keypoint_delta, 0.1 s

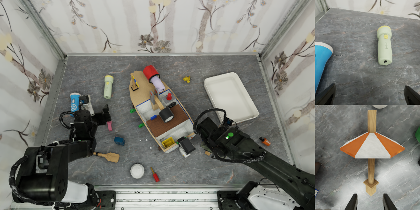R 229 783 203, 13 96 26, 87 2 -49, 35. L -289 796 382, -5 46 89, 99 -6 9, 101. Camera 858, 0 89 45, 100 0 0

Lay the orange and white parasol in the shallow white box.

R501502501497499502505499498
